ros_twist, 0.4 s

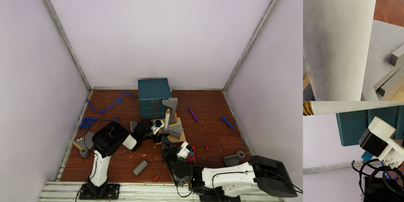R 193 -23 208, 95 32 -7, -10 9 -99, 21. L 330 -42 58, 37 -90 -23, -92 -39 4, 63. Camera -110 35 874, 64 1 -77, 2 -100 0

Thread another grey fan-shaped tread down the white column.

right_twist: {linear: {x: 0.000, y: 0.000, z: 0.000}, angular: {x: 0.00, y: 0.00, z: 0.00}}
right_gripper: {position: 0.020}
left_twist: {linear: {x: 0.000, y: 0.000, z: 0.001}, angular: {x: 0.00, y: -0.02, z: 0.00}}
left_gripper: {position: 0.064}
